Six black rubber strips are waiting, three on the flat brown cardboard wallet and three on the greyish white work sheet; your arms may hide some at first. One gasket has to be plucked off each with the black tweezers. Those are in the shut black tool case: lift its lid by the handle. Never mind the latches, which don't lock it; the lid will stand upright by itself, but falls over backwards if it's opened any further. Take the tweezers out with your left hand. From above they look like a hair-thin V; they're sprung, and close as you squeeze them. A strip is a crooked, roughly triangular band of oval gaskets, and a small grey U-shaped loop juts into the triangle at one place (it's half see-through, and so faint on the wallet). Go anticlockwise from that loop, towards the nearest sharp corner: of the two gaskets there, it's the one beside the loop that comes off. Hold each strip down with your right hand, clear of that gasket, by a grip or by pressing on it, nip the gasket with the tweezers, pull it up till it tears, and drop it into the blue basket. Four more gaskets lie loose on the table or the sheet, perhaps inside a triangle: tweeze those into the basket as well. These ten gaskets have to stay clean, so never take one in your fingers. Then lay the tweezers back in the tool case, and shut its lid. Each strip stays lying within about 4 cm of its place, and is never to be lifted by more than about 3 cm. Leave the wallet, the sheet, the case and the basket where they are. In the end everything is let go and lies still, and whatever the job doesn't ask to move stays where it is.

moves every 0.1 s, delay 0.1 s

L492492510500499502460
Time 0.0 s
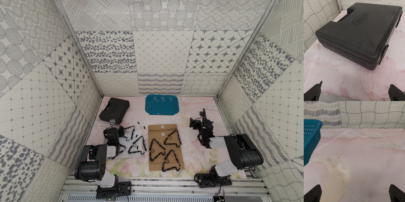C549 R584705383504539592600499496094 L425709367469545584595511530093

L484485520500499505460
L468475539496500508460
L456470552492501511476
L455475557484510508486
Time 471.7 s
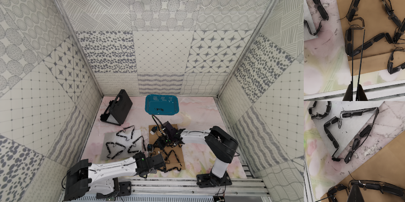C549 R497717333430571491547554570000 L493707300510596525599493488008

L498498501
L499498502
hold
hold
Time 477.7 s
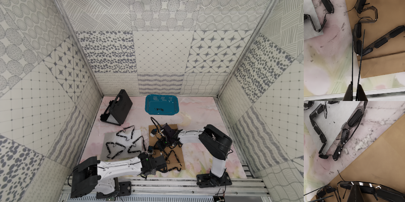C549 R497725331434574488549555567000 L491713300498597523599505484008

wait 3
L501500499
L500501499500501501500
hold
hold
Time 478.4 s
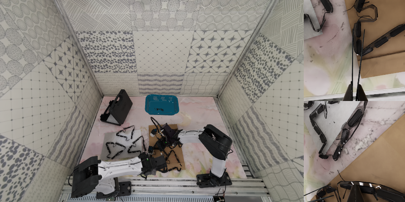C549 R497725331434574488549555567000 L491713300498597522599506484008

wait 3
L500501501
hold
L500501501500500500495
L500500500500500500495
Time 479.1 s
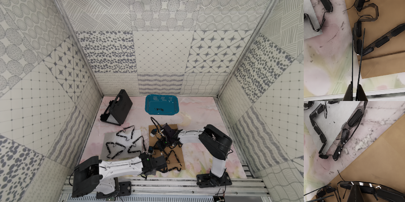C549 R497725331434574488549555567000 L491713299498598522598506483004

hold
hold
L499493502501499498500
L500486502503499494500
L499480502503499494506
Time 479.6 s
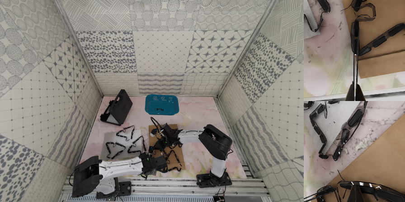C549 R497725331434574488549555567000 L491713299499598522598505483003

L498475502502499495500
R502501501 L499476502502499497500
R502502502 L500477502501499499500
R503502502 L500482502
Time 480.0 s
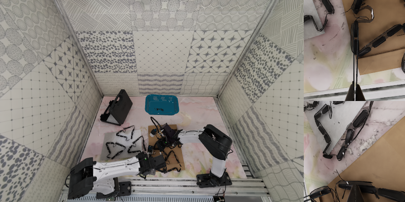C549 R497725331434573486548556567000 L491708299501598522598503483003

R501500503 L498489501
R501499503 L495495500
R501499503 L496496501
R501499502 L497496501
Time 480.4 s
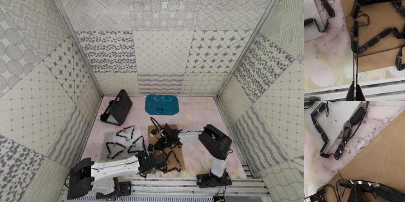C549 R497725331434573486548556567000 L491706299501598522598503483003

R501499502 L498496501
R501499502 L499497502
R500499502
R500499502
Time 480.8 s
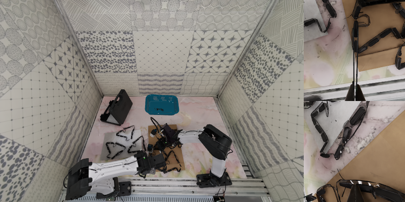C549 R497725331434573486548556567000 L490705299501597523598503483003

R501499502
R500499502
R500499502
R500499502
R498484505504501504500 L502495504502499497500
R495468507507501507500 L504490507504498494500
R493454508509500510500 L508489522509493491500
R486441509511499515500 L512491535513488490500
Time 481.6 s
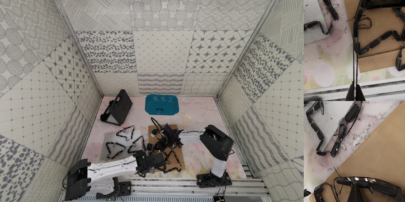C549 R500724331437577490553552567000 L490703301503597526599500485003

R486432518512500519500 L517495553516482488500
R492432523511502520500 L522497563518478486500
R504432527510504520500 L526497570518476482500
R513432530509505519500 L530494573519476478500
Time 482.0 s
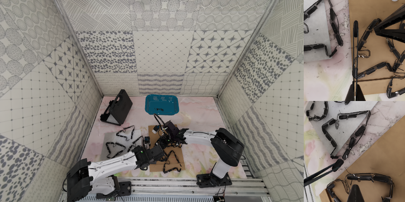C549 R502711336431572500552550569000 L492702318505591540599491507003

R519435522508505518500 L533488574518477473500
R521437514508503518500 L536486575517478470500
R523447502506501516500 L538483574515482466500
R523454495505499515500 L539482573514485463500
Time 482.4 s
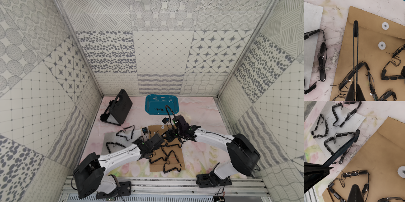C549 R514699344427567513557550565000 L497702339513582556590467528003

R520465487503497514500 L541479570512490460500
R518472481502496513500 L545476568511494457500
R515480474501495512500 L547471564511500456500
R513485471501494511500 L547468561512505455500
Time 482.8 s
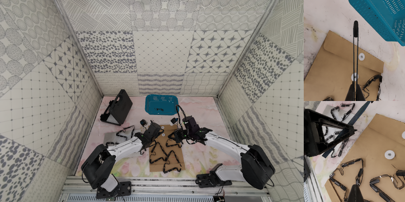C549 R525698339426566515560553561000 L503700359529570565569437537003

R511490469500492510500 L543465556513511456500
R509494468500492510500 L540462553515515456500
R508499467500491509500 L533462548516519458500
R507502466501491509500 L528462544518522459500
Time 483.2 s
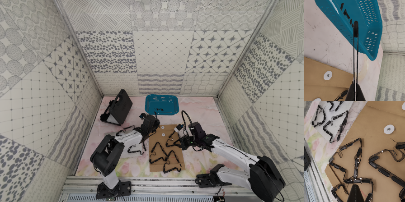C549 R533704327428568509560555558000 L508698377553550568541414530003

R506501472504491509500 L515470538519525463500
R505499477506492510500 L504478532520527466500
R500491490509494511500 L495489521518524474500
R497485499511495512500 L492494512517521480500
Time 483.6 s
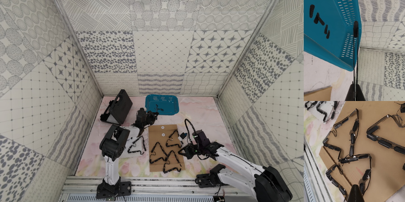C549 R540712317430571506560555558000 L505700393573525564516403519003

R492482505510496511500 L498493501514517486500
R490483507507496510500 L503492497513514490500
R488481507507496510500 L508489493511511493500
R487480508507496511500 L510489492510510495500
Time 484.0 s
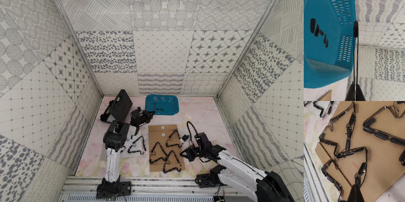C549 R541714317430571508560553559000 L501702396580514559507401513003

R487479508507496511500 L509490492508508497500
R486479508507496511500 L508493493507507498500
R486478508507496511500 L507495493506506498500
R486477509507496511500 L507495494506506498500
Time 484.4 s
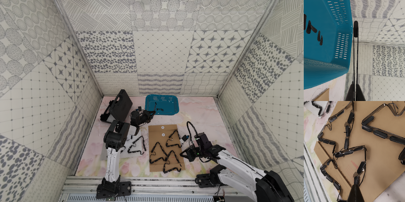C549 R541714317430571507561553559000 L502701395582511557506401510003

R486478508507496511500 L506496495505505499500
R488480507506496510500 L504497497504503499500
R490483506505497508500 L503496498503502499500
R493488504503498505500 L501497499
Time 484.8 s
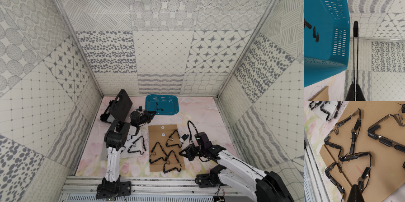C549 R539710318425565508555555563000 L503700394584508554505400506003

R496492503502499503500
R499497502
hold
L500502501
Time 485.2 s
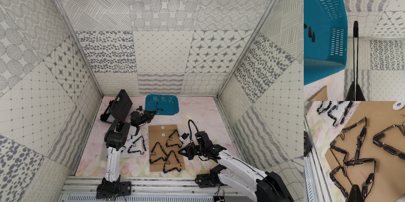C549 R538708319423563509552556564000 L503699394584506553505400505003

L500502501
L500502501
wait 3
L499501500499499501514
L499501500499499501505
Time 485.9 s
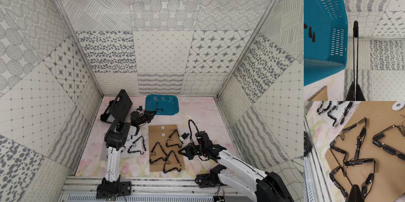C549 R538708319423563509552556564000 L503700394584506553505400505008

hold
hold
hold
hold
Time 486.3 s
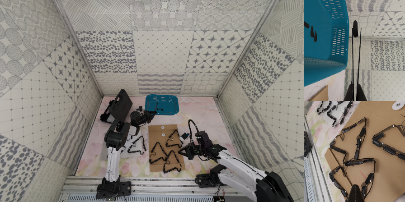C549 R538708319423563509552556564000 L503700394584508553505400506006

hold
L500498500
L500497500
L500497500
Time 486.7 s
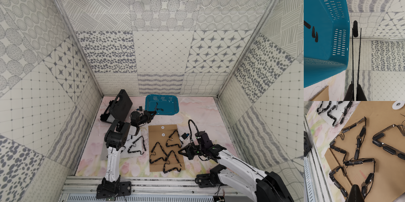C549 R538709319423563509553556564000 L503701394584508554506400506006

L500497500
L500497499
L500497499
L500497500
L500497500
L500497500
L500497500
L500497500
L500497500
L500497500
L500498499
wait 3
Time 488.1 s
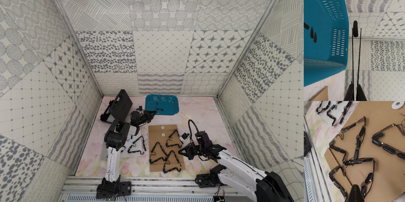C549 R538709319423563509553556564000 L503700394584508554506400506006

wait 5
L500491501504500503500
L500483501506500507500
L500484500508500516500
L499489501509500522500
L500499501508499529500
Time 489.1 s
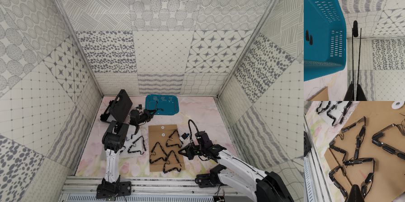C549 R538709319423563509553556564000 L502693394583512555516401498006

L501508502507499533500
L502511501506499536500
L501511501507500537500
L498511501506499536500
